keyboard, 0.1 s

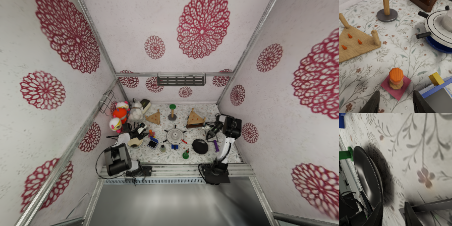R 364 871 400, -60 66 -45, 50 75 43, 28. L -221 791 428, 64 57 51, 62 0 -79, 46. Camera 897, 0 77 64, 100 1 0

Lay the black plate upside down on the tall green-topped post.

R> f1 x1
